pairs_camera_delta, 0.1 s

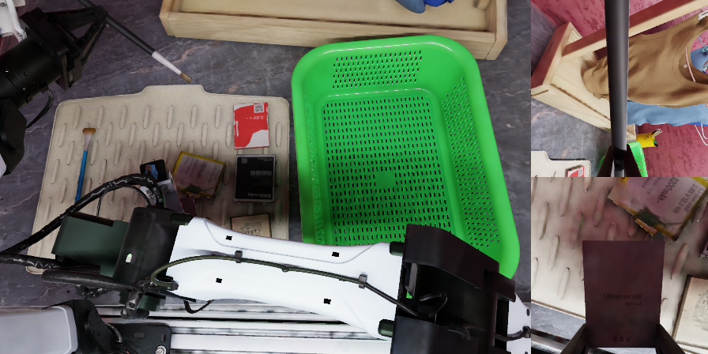R -115 98 658, -5 6 100, 97 -25 6, 55. L -222 -209 626, 61 -69 40, 32 -24 -91, 10. Camera 705, -8 -34 -94

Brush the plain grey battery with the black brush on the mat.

R: position x=+9 y=+13 z=+26 rotation rx=-1.0 ry=+3.2 rz=-1.0 grip=-11 | L: position x=+0 y=+1 z=+2 rotation rx=-0.5 ry=+0.0 rz=+0.1 grip=-10
